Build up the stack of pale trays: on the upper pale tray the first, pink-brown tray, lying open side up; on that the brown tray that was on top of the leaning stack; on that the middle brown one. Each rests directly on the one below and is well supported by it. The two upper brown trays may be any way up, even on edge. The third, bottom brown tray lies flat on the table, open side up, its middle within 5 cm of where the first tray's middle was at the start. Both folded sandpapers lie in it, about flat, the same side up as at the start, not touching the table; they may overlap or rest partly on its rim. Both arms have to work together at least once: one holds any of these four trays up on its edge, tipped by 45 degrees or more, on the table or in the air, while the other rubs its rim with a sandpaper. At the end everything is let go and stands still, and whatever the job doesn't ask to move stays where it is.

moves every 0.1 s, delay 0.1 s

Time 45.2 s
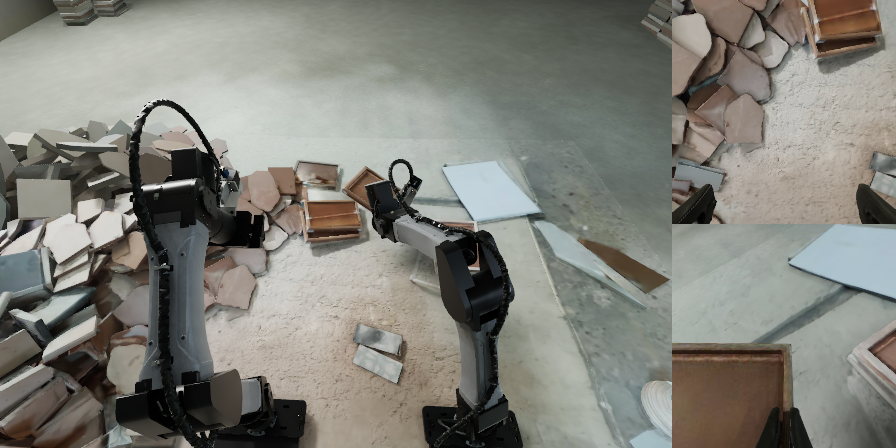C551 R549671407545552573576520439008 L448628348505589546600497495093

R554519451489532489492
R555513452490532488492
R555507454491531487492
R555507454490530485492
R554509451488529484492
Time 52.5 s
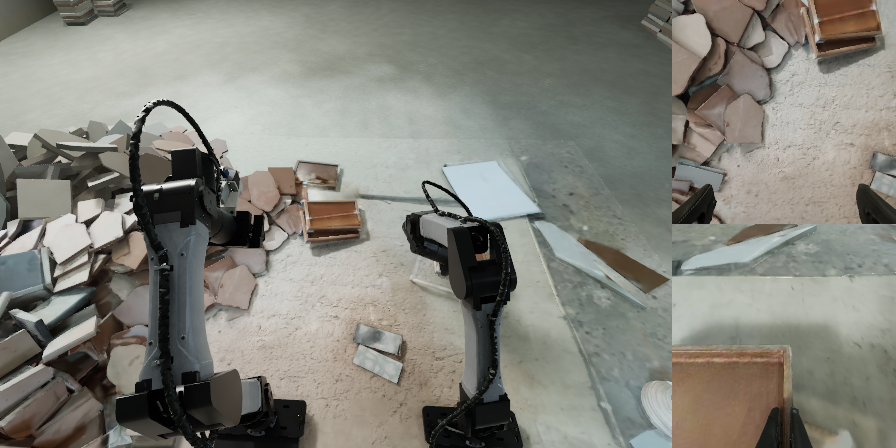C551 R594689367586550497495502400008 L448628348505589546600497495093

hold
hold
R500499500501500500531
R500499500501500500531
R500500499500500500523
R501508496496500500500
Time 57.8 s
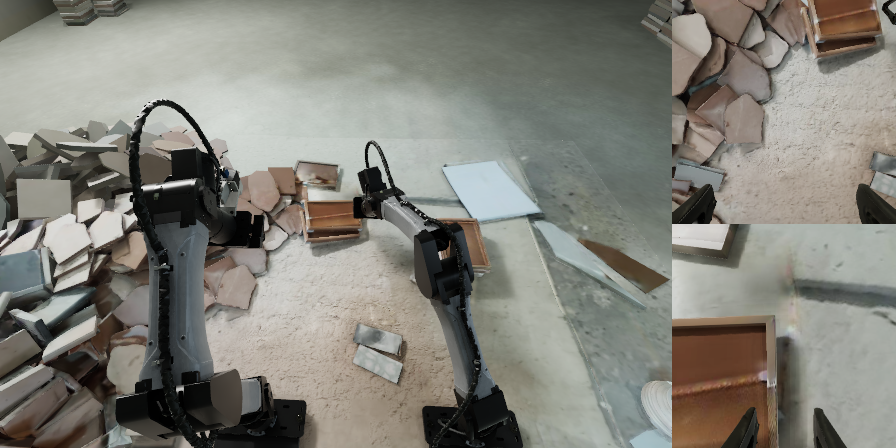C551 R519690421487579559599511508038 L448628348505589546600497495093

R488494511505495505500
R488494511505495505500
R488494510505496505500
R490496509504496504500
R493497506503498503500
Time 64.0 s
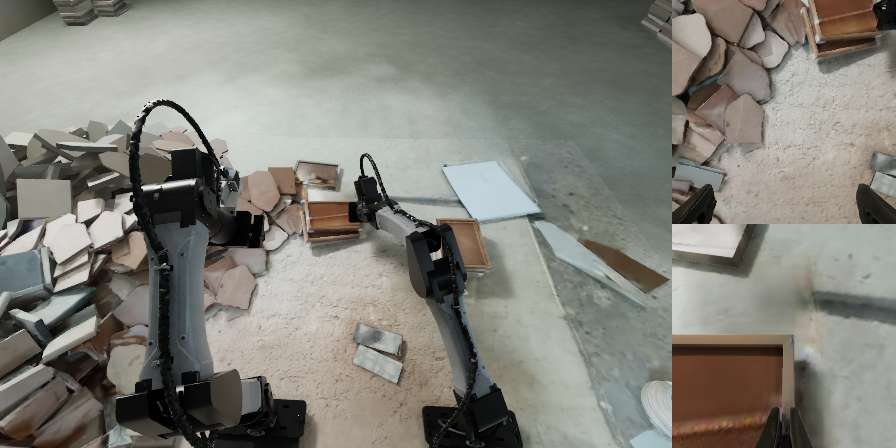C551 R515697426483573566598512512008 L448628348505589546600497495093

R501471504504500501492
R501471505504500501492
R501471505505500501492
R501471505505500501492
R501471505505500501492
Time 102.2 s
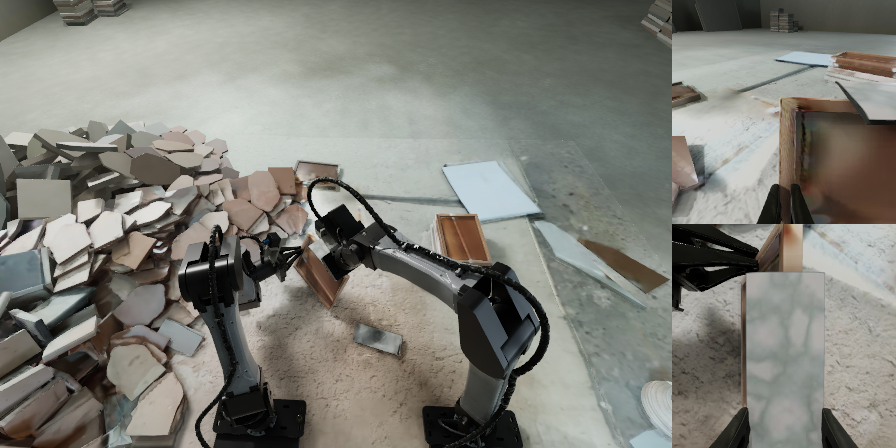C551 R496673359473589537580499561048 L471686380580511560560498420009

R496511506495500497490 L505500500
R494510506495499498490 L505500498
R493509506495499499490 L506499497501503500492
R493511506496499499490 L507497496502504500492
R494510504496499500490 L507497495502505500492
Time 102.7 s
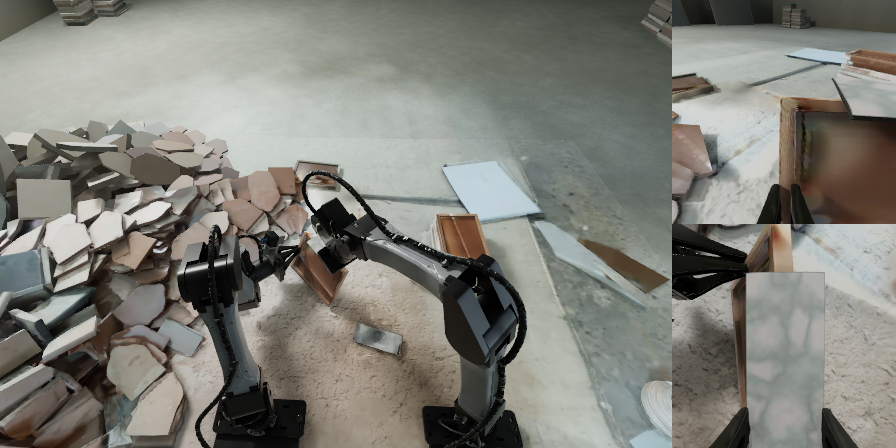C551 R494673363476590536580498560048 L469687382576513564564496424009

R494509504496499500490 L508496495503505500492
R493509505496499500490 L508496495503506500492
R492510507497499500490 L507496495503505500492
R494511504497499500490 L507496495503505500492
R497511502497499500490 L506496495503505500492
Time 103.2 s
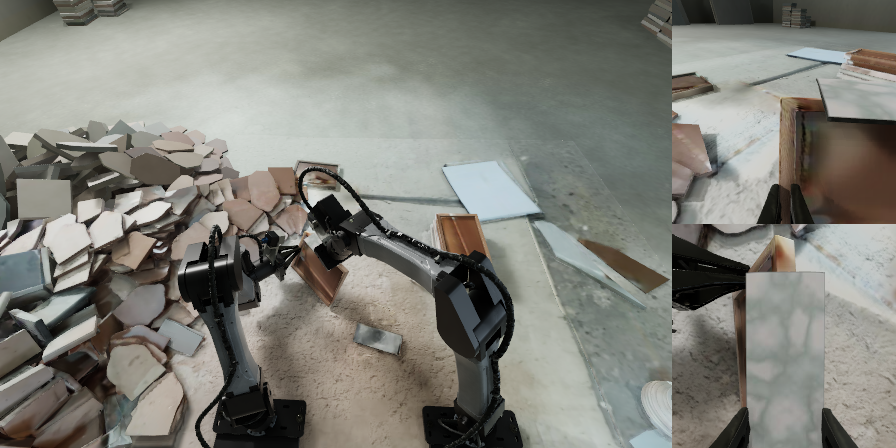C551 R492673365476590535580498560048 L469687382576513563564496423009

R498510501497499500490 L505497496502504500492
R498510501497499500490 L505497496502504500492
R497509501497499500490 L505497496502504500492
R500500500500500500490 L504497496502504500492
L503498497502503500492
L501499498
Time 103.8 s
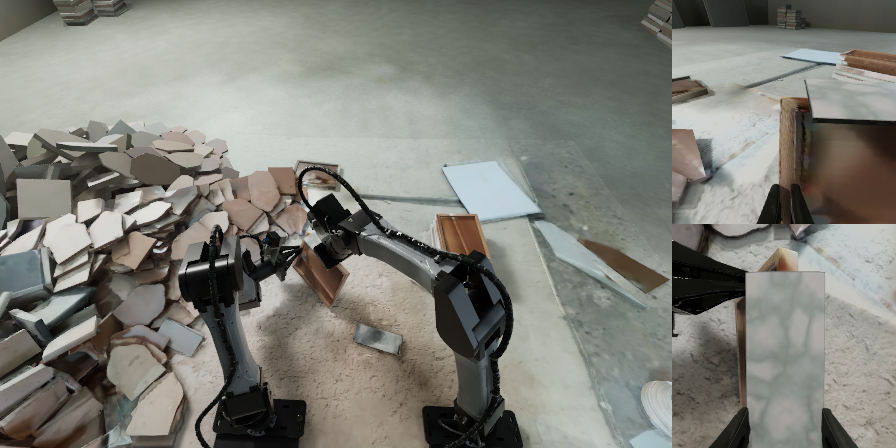C551 R492673365475590536580498560048 L470686381578512561562497421009

hold
R500502500
R500502500
R500502500
R500502500
R500502500
R500502500
R500502499
R500502500
R502491498
R503480497
R512477491 L498501500498500502492
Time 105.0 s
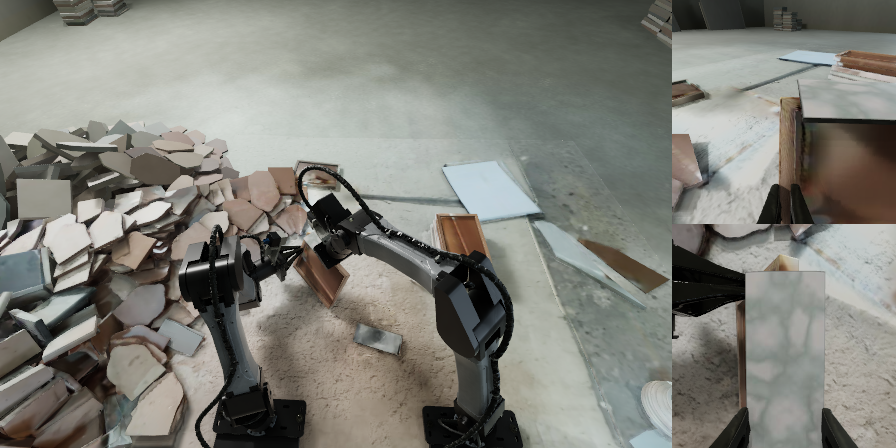C551 R492672365475590536580498560048 L471685381580510559560499420009

R520477484 L496504503495499504492
R528480478 L492508507492495506492
R532481474 L489509511491493508492
R534484475 L487514512489492508492
R533486477 L487519510487492509492
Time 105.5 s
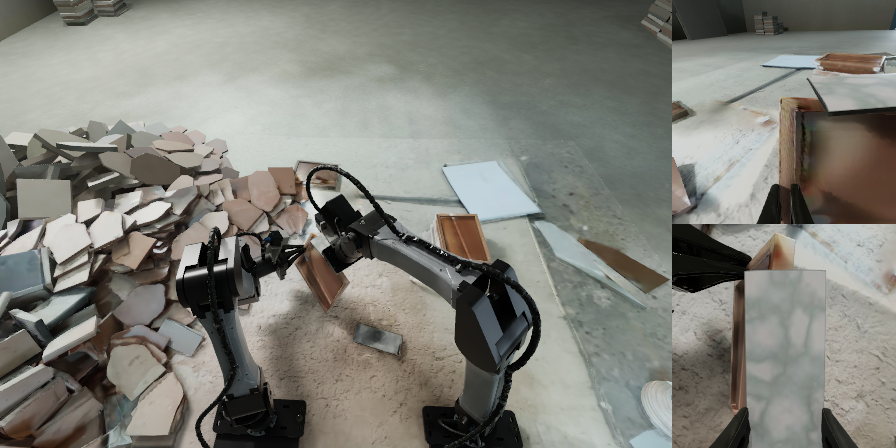C551 R499669358476591535580498560048 L474681379585510552552505414009

R522487485 L487522508485492509492
R511487492 L486523506484492510492
R503487498502498502490 L486523506484492510492
R502489499502498502490 L486524505484492511492
R502489499 L486524504483493512492
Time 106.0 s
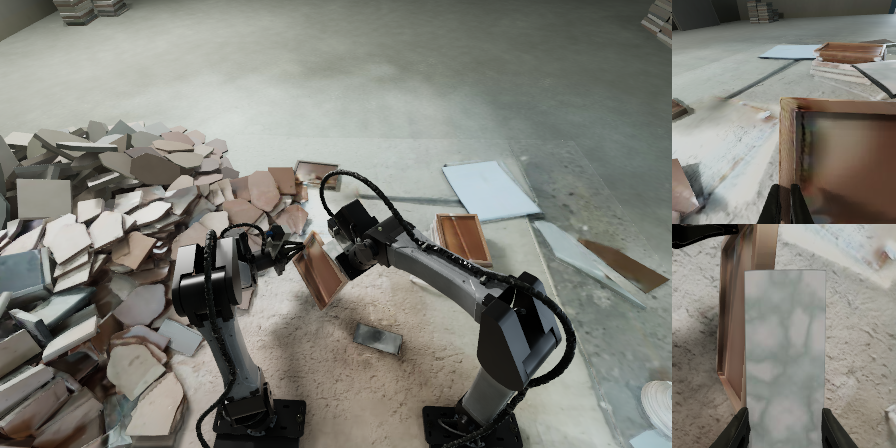C551 R505668354477591534580498560048 L473681380585518549549507413009

R502489499 L486524502483493513492
R502490499 L487523500483494514492
R502492499 L488523498482495514492
R501497499 L489523496481496515492
L489523494481497515492
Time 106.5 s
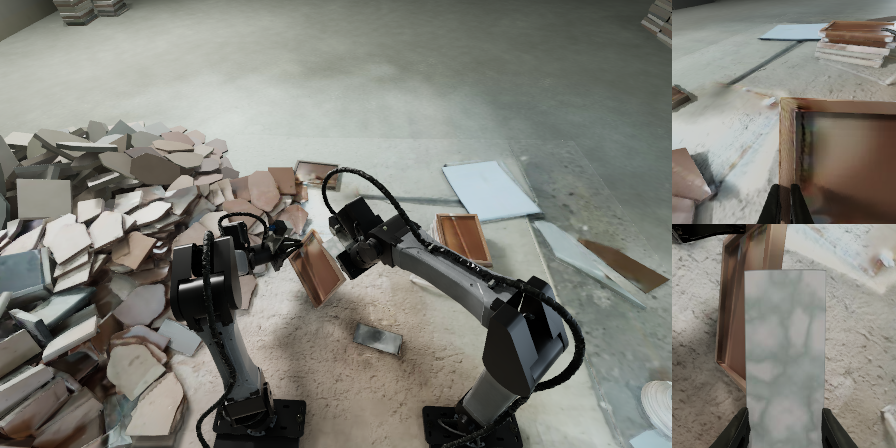C551 R506665354475590536580498561048 L471682383583529548548508413009

R501502500 L490523491480499517492
L490523488480500518492
L490523486479501520492
L489525483477501521492
L489529480475502524492
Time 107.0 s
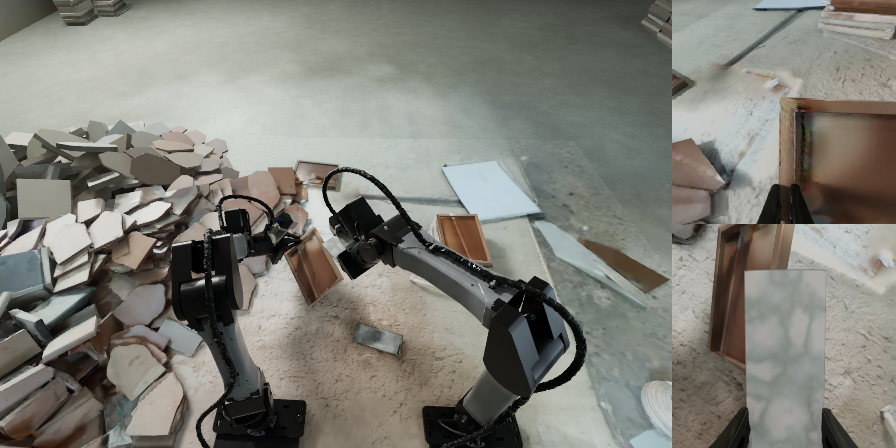C551 R506665354475590536579498561048 L470682386577545544545511411009

L488532478474503526492
L487536475473504528492
L485541472471504529492
L483545469470504531492
L482545467470504532492
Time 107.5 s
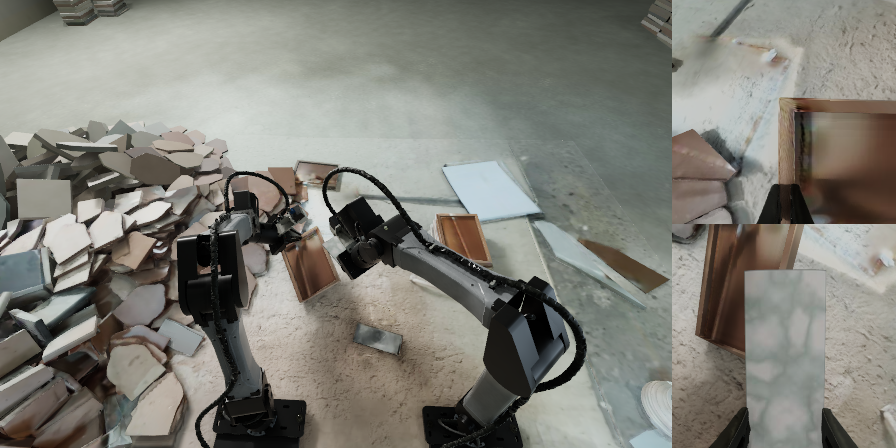C551 R506665354475590536579498561048 L470683389565567536537514408009

L481544465472504530492
L479542465474503526492
L478539464476502523492
L477536465477502521492
L479530467479502518492
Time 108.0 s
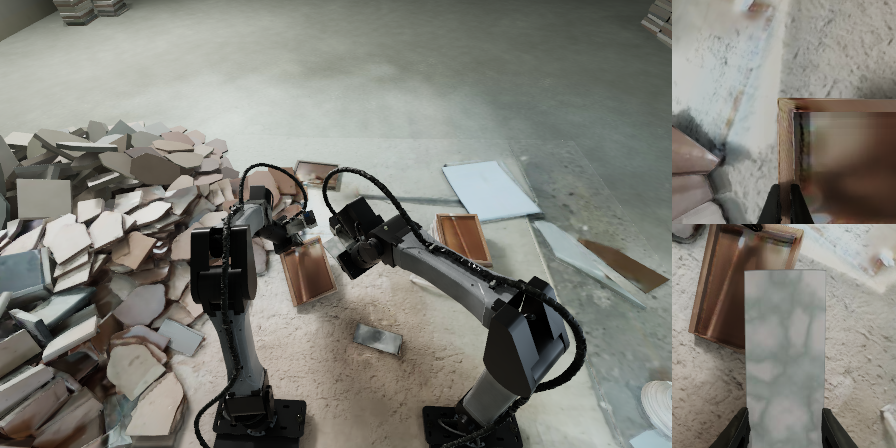C551 R506665354475590536579498561048 L470691388549583525531511405009

L479530468481502515492
L479531468482501513492
L479532468482501513492
L479533468482501513492
L479533468482501513492
L479532468482501513492
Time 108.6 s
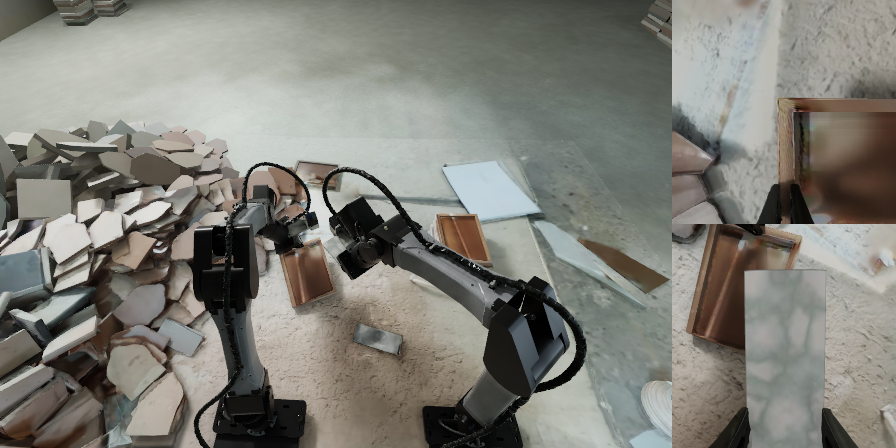C551 R506665354475590536579498561048 L470692388547585523530510405009

L479531468483501512492
L479531468483501512492
L480528468483501512492
L483522470485502511492
L486515473488502509492
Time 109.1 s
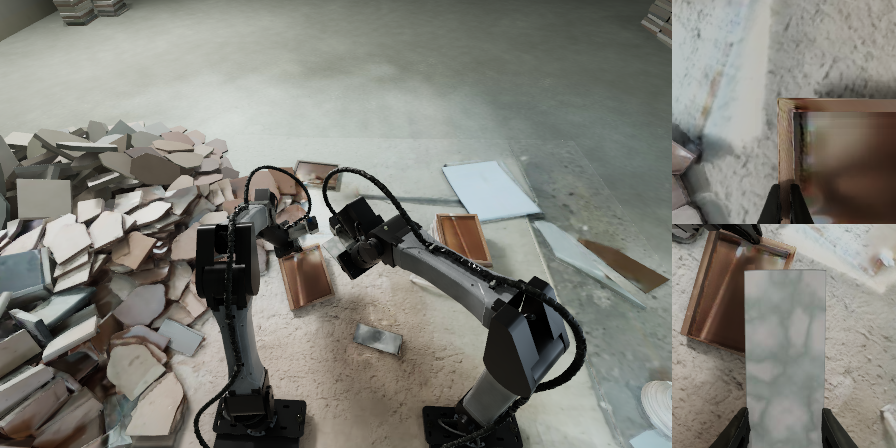C551 R506665354475590536579498561048 L468697386544588519530505405009

L489508478490501507492
L493503483492500504492
L495502485493499503492
L497501488494499501492
L499499492496498500492
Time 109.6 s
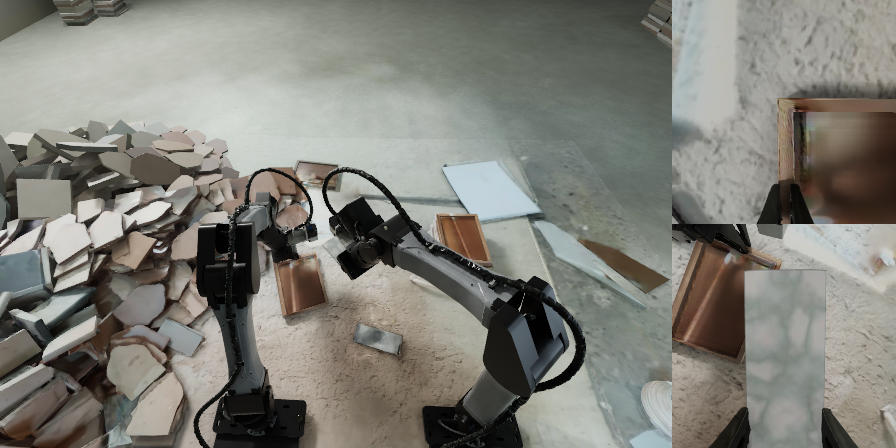C551 R506665354475590535579498561048 L466700382537592512526501404009

L500499495497498499492
L502498497
L502498498
L503498499
L503497500
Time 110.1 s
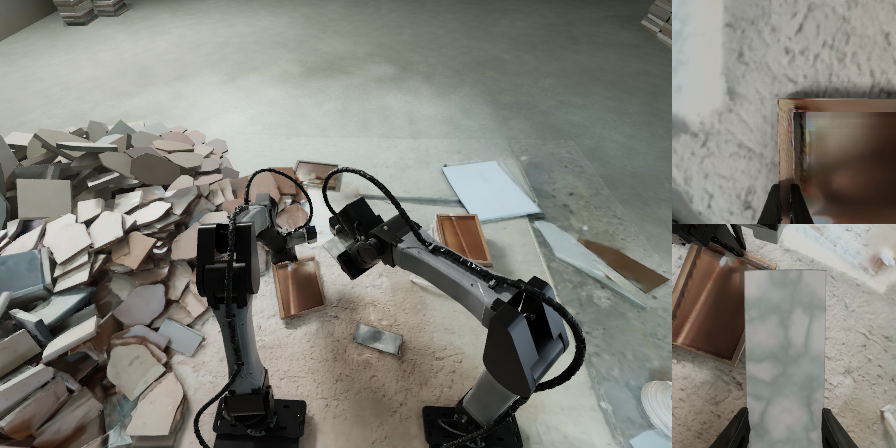C551 R506665354475590535579498561048 L465701380536593509526499404009

L503498500
L503497500
L503497500
L502498500
L503498500
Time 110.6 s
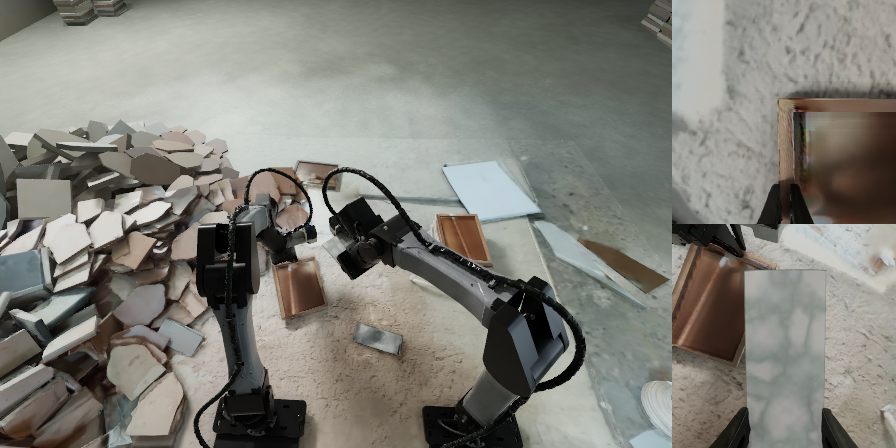C551 R506665354475590535579498561048 L465701380536593509528498404009

L503498500501501498532
L502498501501501499532
L500498502502501500523
L495501506503501503500
L494503506503501504500
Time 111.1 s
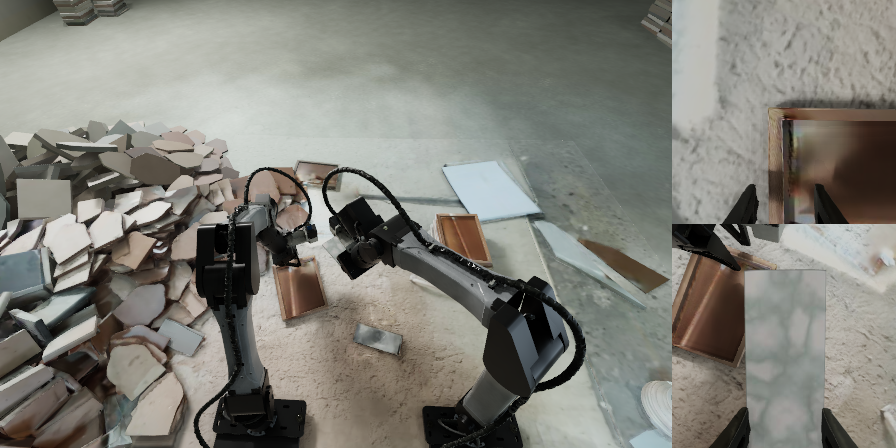C551 R506665354475590535579498561048 L467699379541591507529495404039

L494503506503501504500
L494497506503501504500
L494491505503501504500
L495482504502501503500
L496473504502501503500
L494463503502500502500
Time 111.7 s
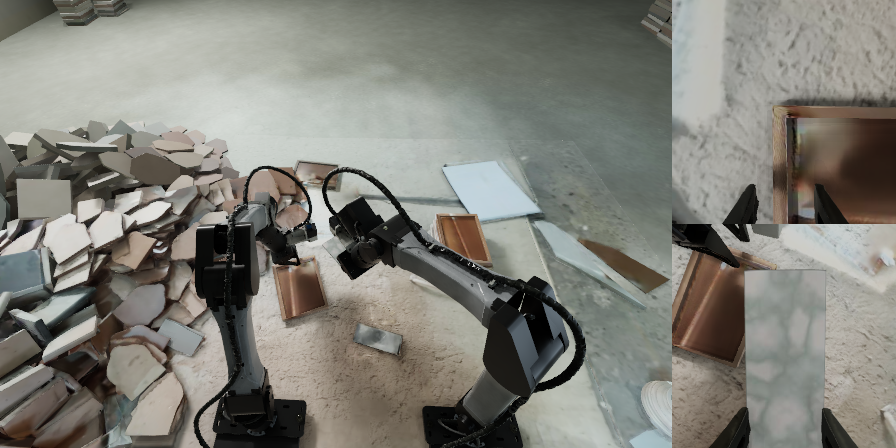C551 R506665354475590535579498561048 L466697380540591509529497404039

L492457499501499502500
L491457496500498502500
R486506498499504500490 L482461492499493501500
R472512497499507500490 L475467488498488500500
R466515497499509500490 L471474486498486500500
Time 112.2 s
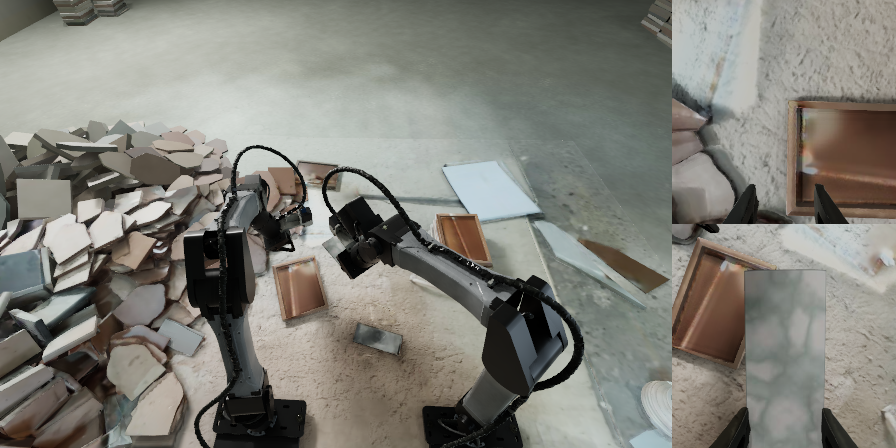C551 R505666354476590535580499559048 L463681381539591514532501405039

R461517495499511501490 L471478487498484499500
R462514497500513502490 L473482487498484498500
R462512500501514502490 L475487486497484498500
R461513500502515502490 L475489486497484497500
R461515499502515501490 L476489487498484497500
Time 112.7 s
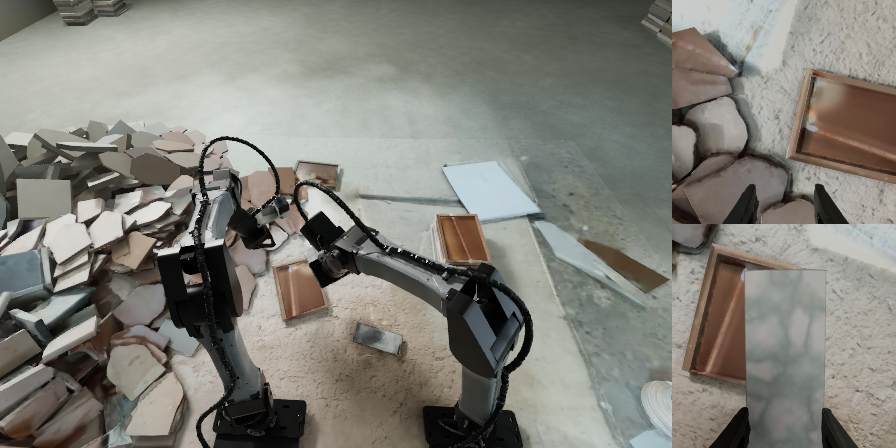C551 R489673351479592534586500552048 L450671377535590524551503414039

R461517498501516501490 L477488487499484497500
R474511499501512501490 L486493491499489497500
R477514498501512500490 L486493491499489496500
R477517497500512499490 L484493492499488496500
R468521498501513499490 L479491490499485496500
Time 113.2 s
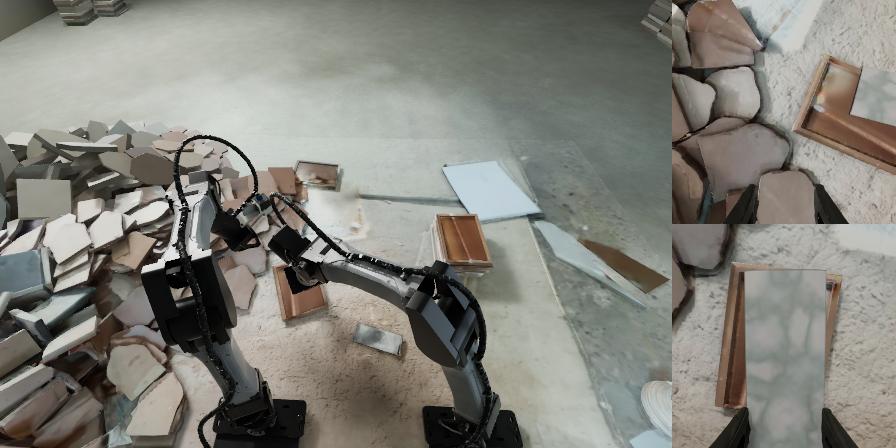C551 R475679351482591536592502540048 L441666374532590531565503424039

R476520494500510499490 L485492492499489496500
R487528493500508498490 L485491492499489496500
R496531496500507498490 L484491492499488496500
R495536499501506498490 L480489492500487496500
R497534499501505498490 L484489494501489497500
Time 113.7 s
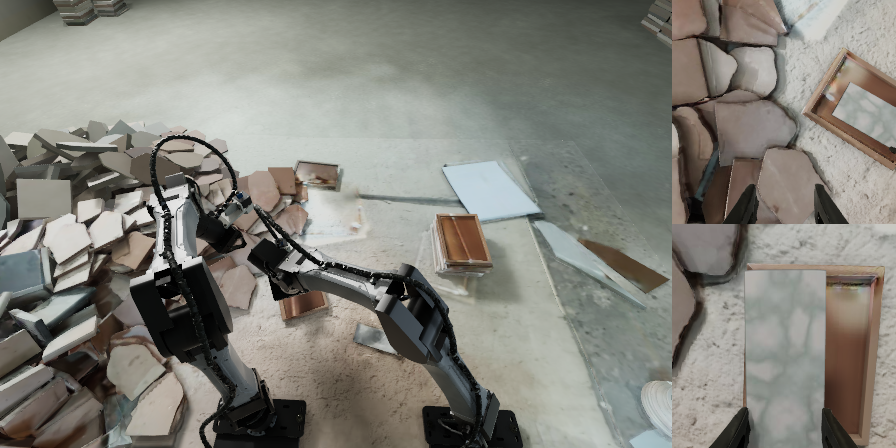C551 R466688350485592537595503532048 L432662370529589536577501436039

R499528497501504498490 L486489495501490497500
R500518497502502498490 L488490496501491497500
R500512498502502499490 L487490497501491497500
R501512497 L488489498501492497500
R503514496501501497490 L490489500501493498500
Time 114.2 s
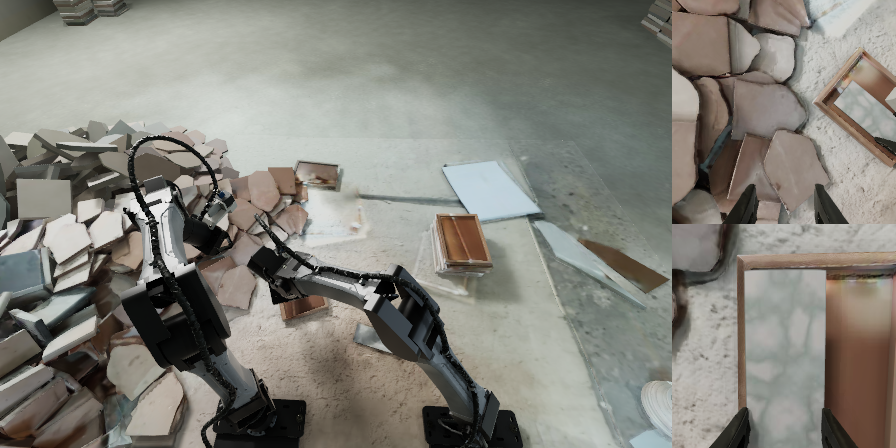C551 R465694350485592537596503529048 L426659367526588540585499447039

R504514495501501497490 L492489501502494498500
R504514495501501497490 L493490501502495498500
R504513495501501497490 L495492501502496499500
R504514495501501497490 L497493502502498499500
R504516495501501497490 L500493503
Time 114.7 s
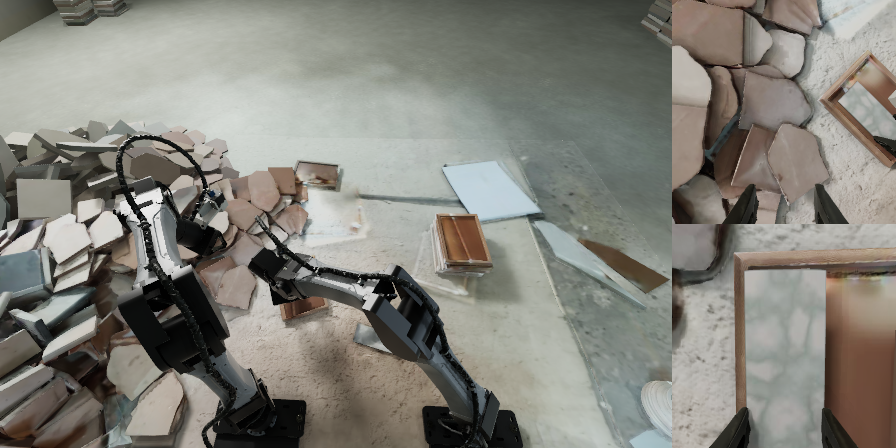C551 R465696351485591538596504528048 L422657366524588542588498452039

R504517495501500496490 L500494503
R504515495501500496490 L500495504
R503512495501500497490 L500495504
R504510495501500497490 L499495503
R504509495501500497490 L500497502
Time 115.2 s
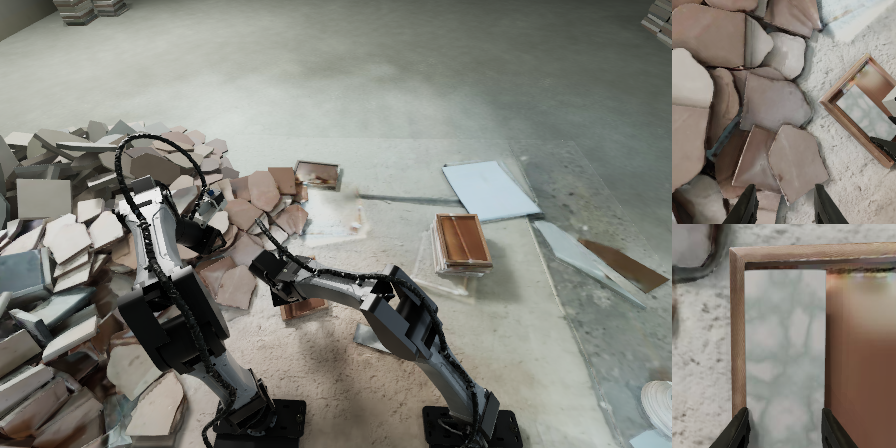C551 R465697351485591538596504528048 L422656366524587542588499453039

R504509495501500497490
R503507496
R502504498
R501502500
hold
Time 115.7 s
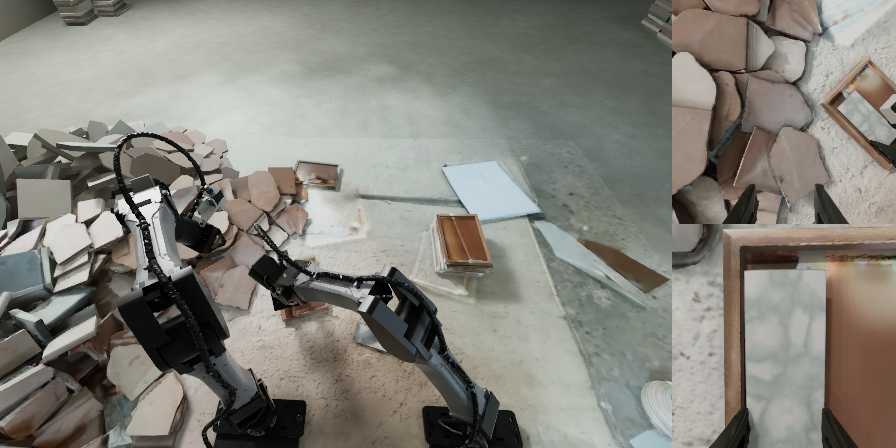C551 R465699349487591539596501529048 L422655367524587543588499453039

hold
hold
hold
R501501500499501499521
R501501500499500499521
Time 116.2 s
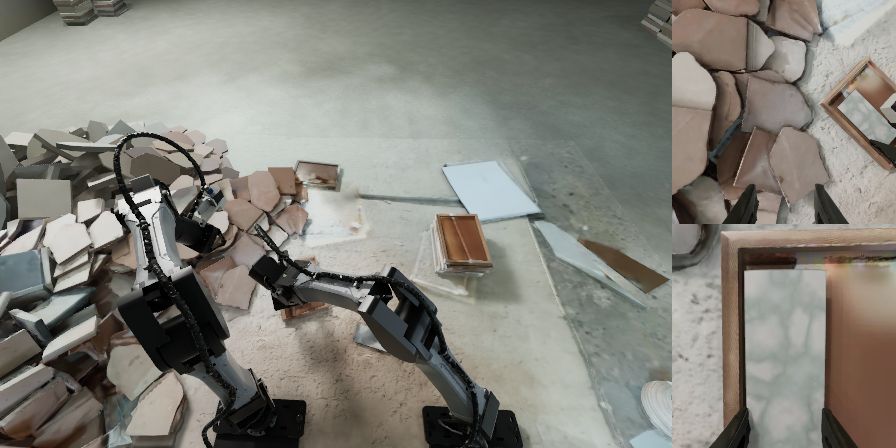C551 R465700349488591539596501528048 L422655367524587543588499453039

R501500500499500500519
R497498499
R496498499
R496498499
R497492499
R497486499
R497477500
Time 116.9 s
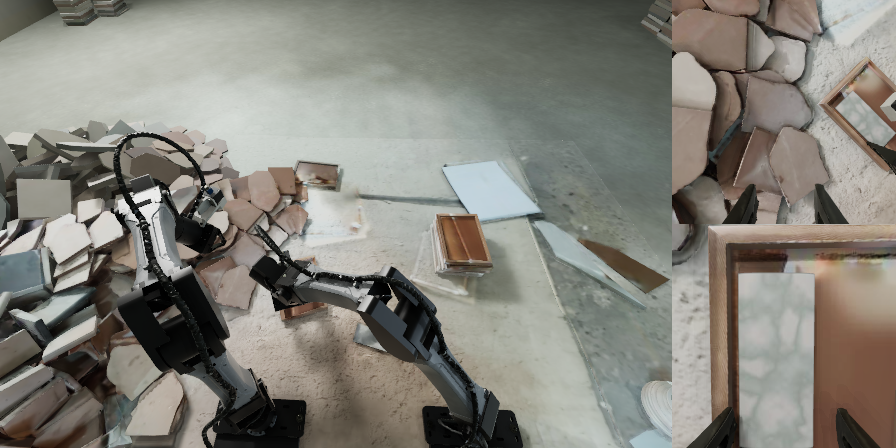C551 R467700349490592539596499528067 L422655367524587543588499453039

R497469501
R503455499501497501500
R512445495501495500500
R524449489501491500500
R530454487502487501500
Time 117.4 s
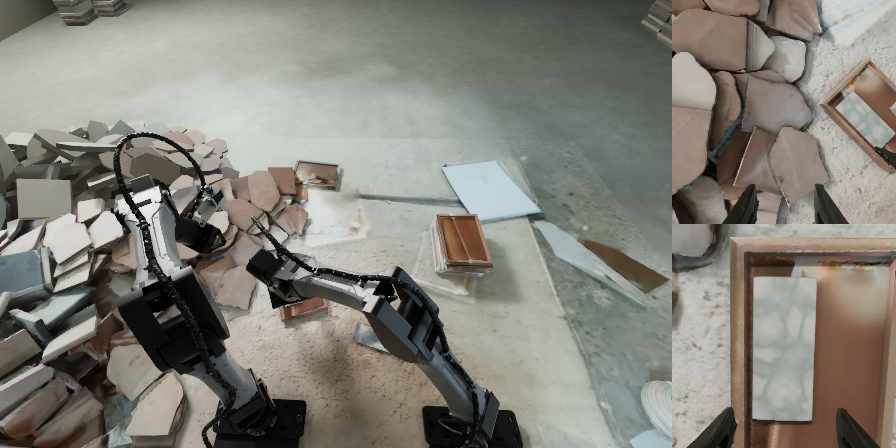C551 R466693348488593536595500531067 L422655367524587543588499453039

R537468483502483501500
R538481485502481500500
R538489486503479501500
R536489486504478502500
R522486492504483504500
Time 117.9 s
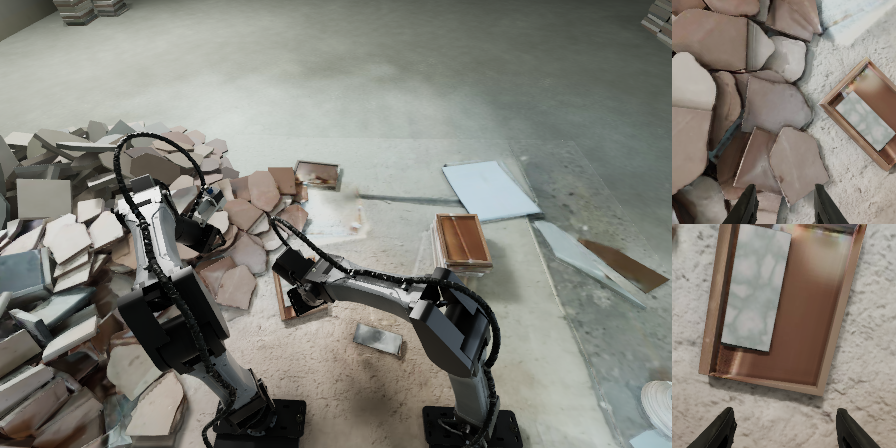C551 R482687339484594531588500548067 L422655367524587543588499453039

R520484493505482505500
R522486491505480505500
R526490488504482503500
R529489487503480503500
R529489487504478504500
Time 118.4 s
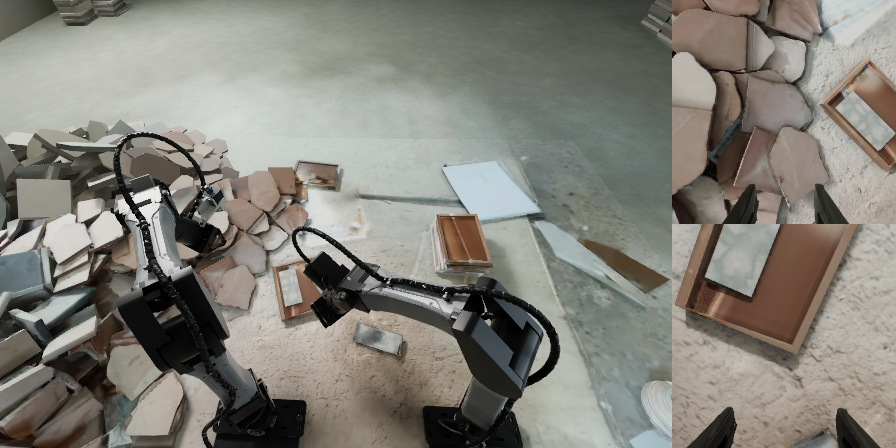C551 R493686334476593526576501565067 L422655367524587543588499453039

R527492487503481503500
R529493485503480502500
R529493484504478503500
R526495485503481502500
R528495484503480502500
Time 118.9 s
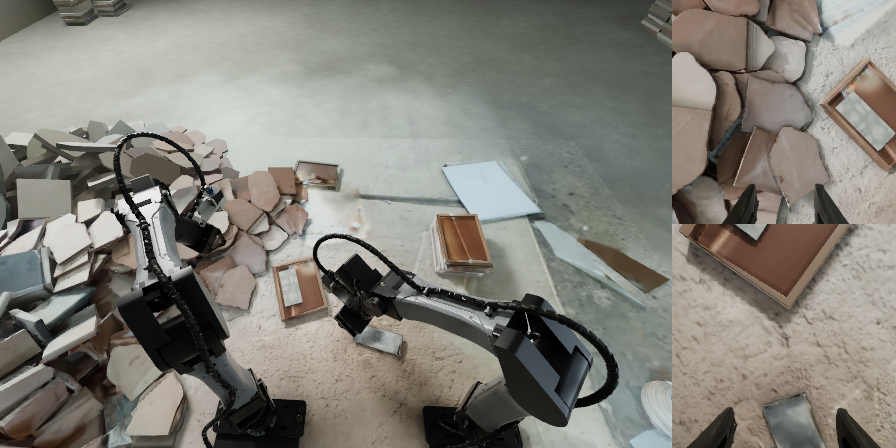C551 R506686328470593521561502579067 L422655367524587543588499453039

R529497482503478502500
R525500484502482501500
R525501483501483501500
R521502483501483501500
R524504481501484501500
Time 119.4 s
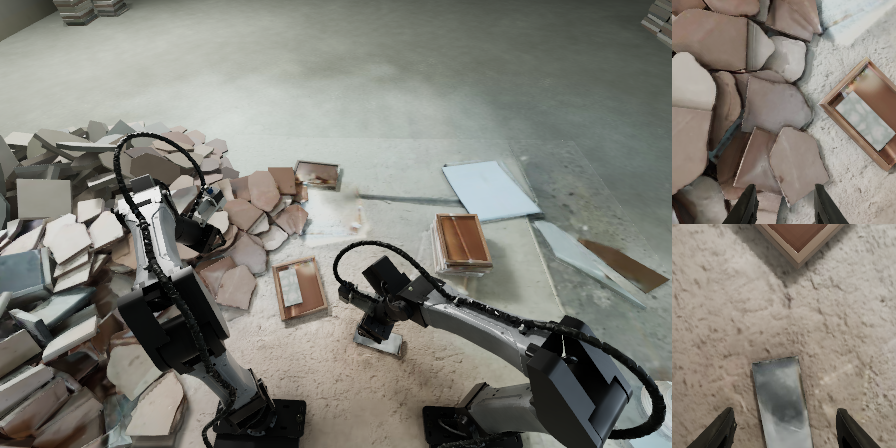C551 R516687324465592516545502589067 L422655367524587543588499453039

R519507485501487501500
R512509488501489501500
R507510491501491501500
R505509494501493502500
R504507496502495502500
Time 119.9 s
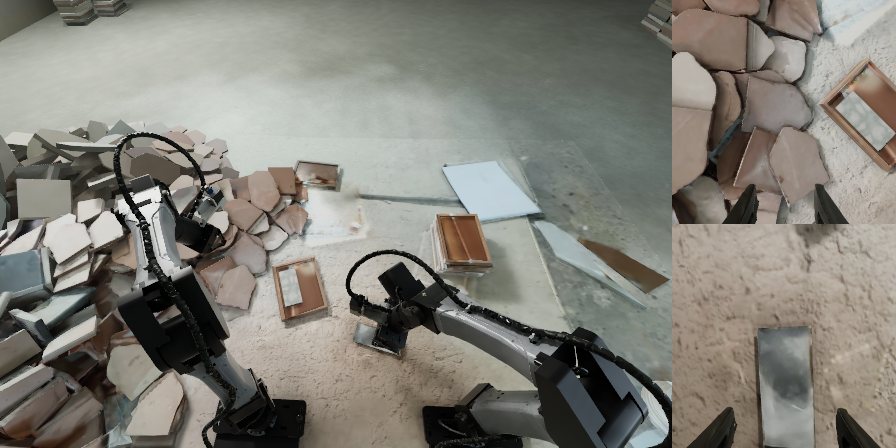C551 R522691320464593511534502594067 L422655367524587543588499453039

R504507497501496502500
R503507496501496502500
R503507496501497502500
R503507496501497501500
R503504497
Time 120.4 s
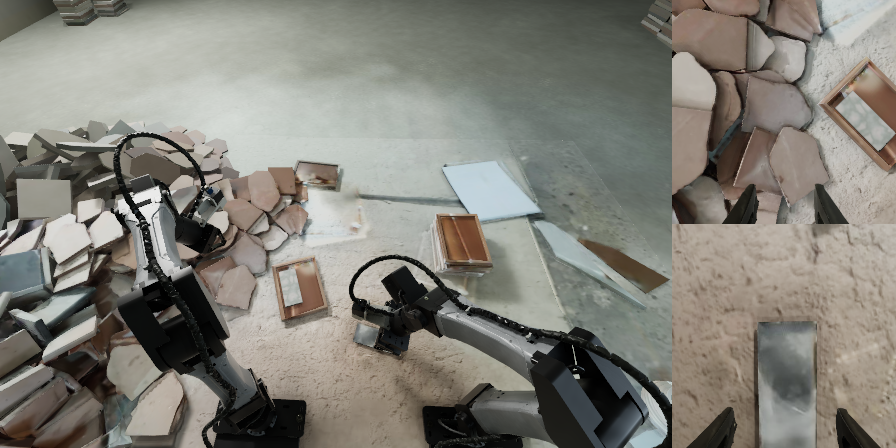C551 R523694319463592511531502595067 L422655367524587543588499453039

R502502498
R502501498
R502501497
R502502497
R502502497
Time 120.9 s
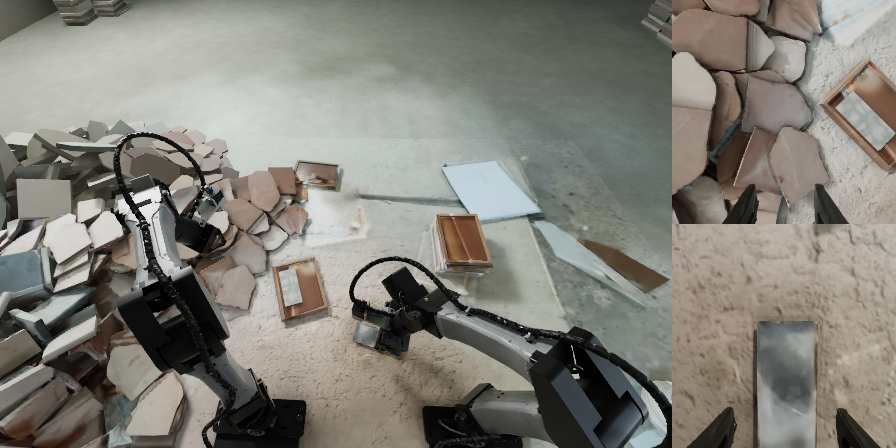C551 R523694320463592511530501595067 L422655367524587543588499453039

R502501497
R501500498
hold
R500498500
R500497500
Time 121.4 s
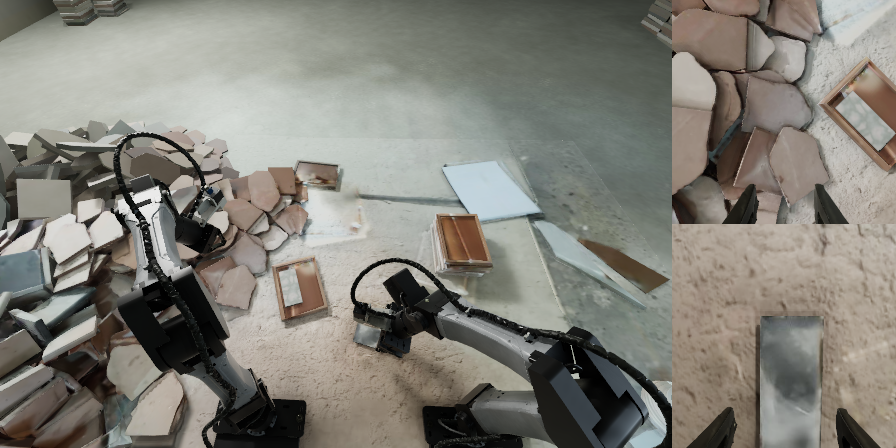C551 R524695319463592510529502596067 L422655367524587543588499453039

R500498501
hold
hold
hold
R499507501
R498512503500502500500
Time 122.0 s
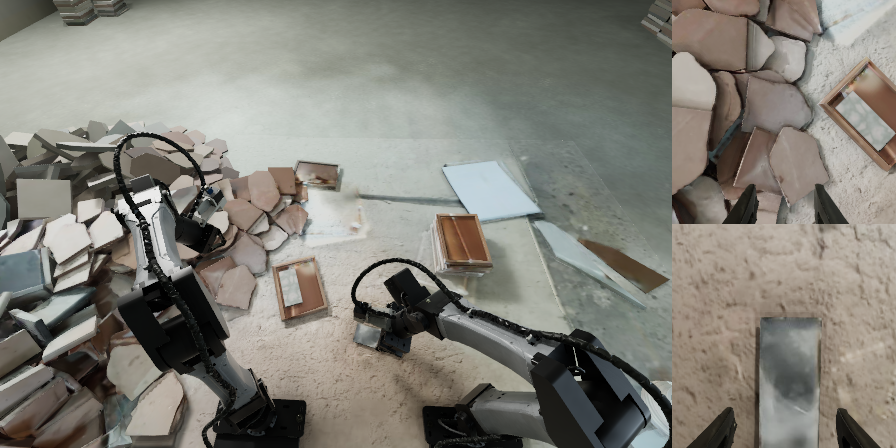C551 R524695319462592511529501596067 L422655367524587543588499453039

R497515504
R497512504
R497510504
R498510503
R499512502
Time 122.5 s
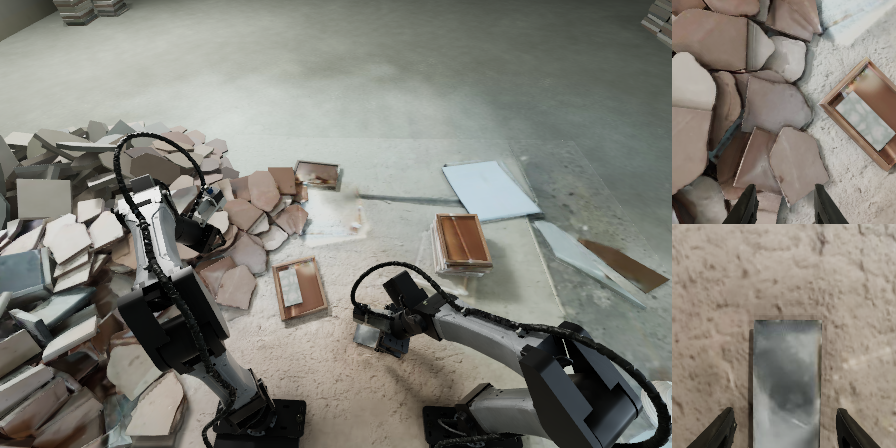C551 R523698320462592511530501596067 L422655367524587543588499453039

R499513501
R499512502
R499510502
R499508502
R499505501
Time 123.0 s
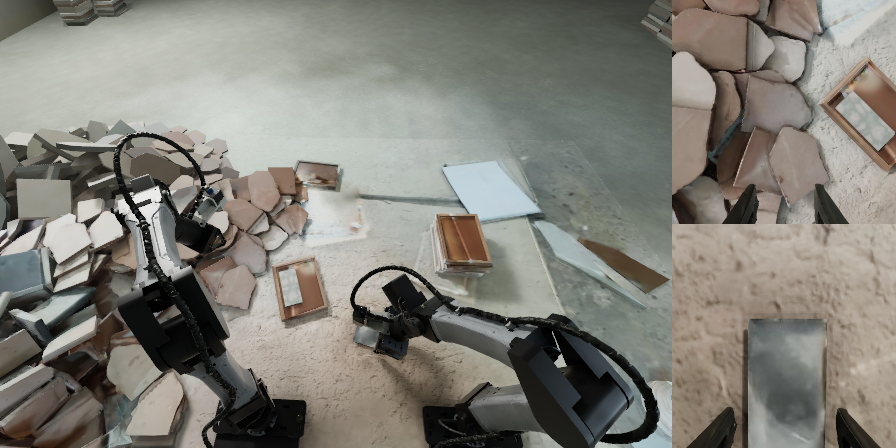C551 R523702320462592511530501596067 L422655367524587543588499453039

R499504500
R500504500
R500504500
R501504500
R501502500
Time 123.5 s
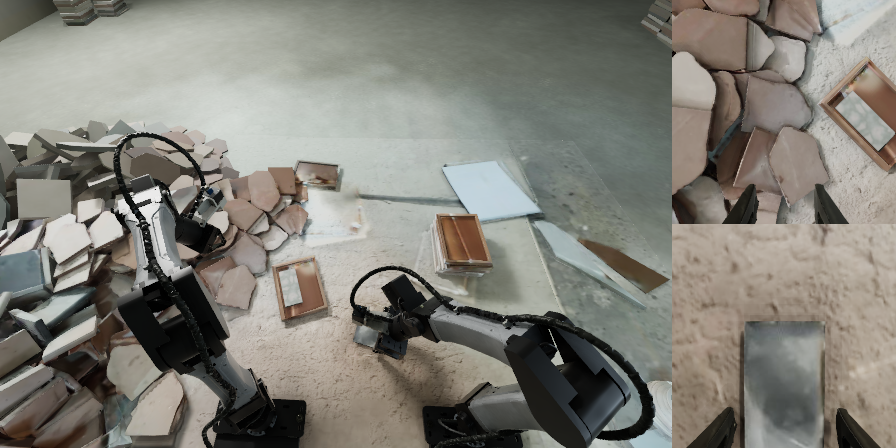C551 R523702320462592511530501595067 L422655367524587543588499453039

R501501500
hold
hold
R501500500500500500460
R501500500500500500460
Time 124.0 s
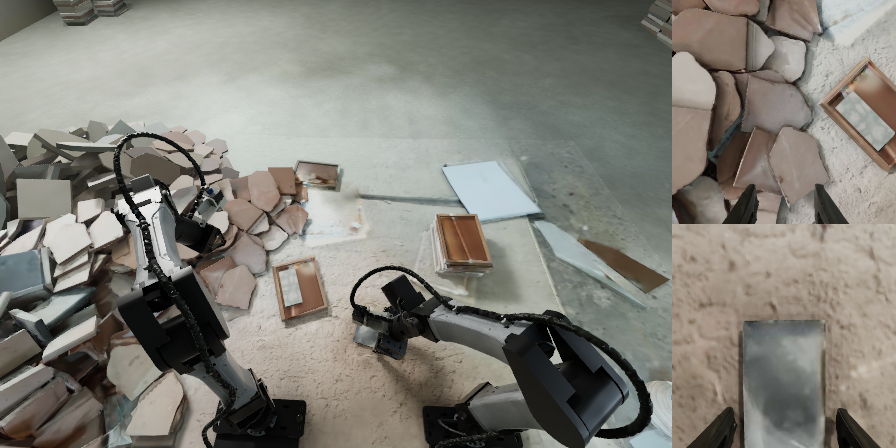C551 R523703320462592511531501595058 L422655367524587543588499453039

R500500500500500500460
R500500500500500500460
R500500500500500500460
R500500500500500500460
R500485500
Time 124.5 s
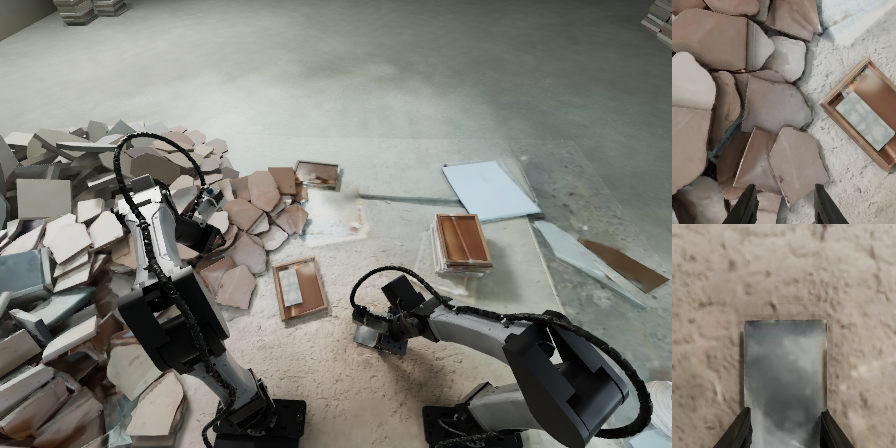C551 R523703320462592511531501595045 L422655367524587543588499453039

R500469500
R491456508500505500490
R481450517501509501490
R474462523500515500490
R472477522498519499490
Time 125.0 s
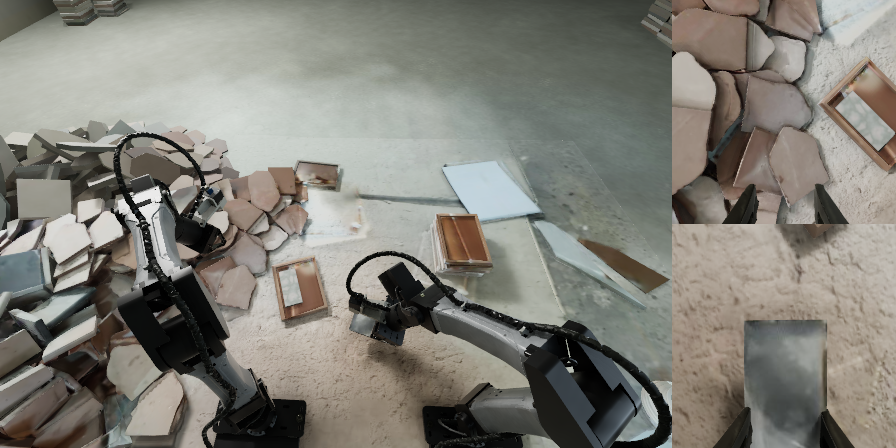C551 R519691324461591515536500593045 L422655367524587543588499453039

R482491514497516498490
R481495518498518499490
R476493524499521500490
R476491524500517500490
R473491527501519501490
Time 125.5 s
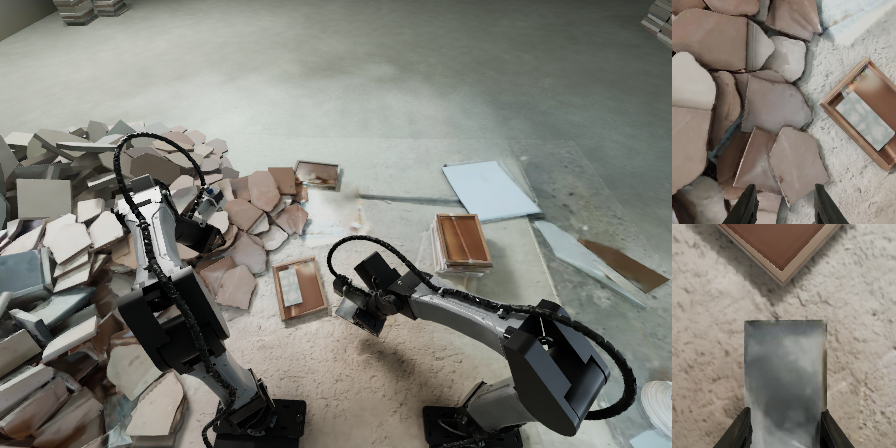C551 R510688330467593518553502585045 L422655367524587543588499453039

R472491529502521501490
R474492526502518501490
R471493527502519501490
R471492529502521501490
R473492527502519501490
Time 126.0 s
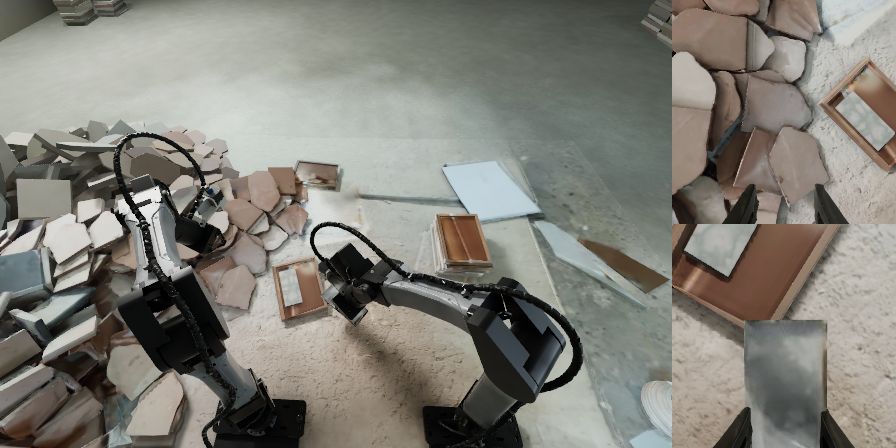C551 R500688339472593525570502572045 L422655367524587543588499453039

R472493527502520501490
R473494527502522500490
R478495522501518500490
R478496522501518500490
R478497523501519499490
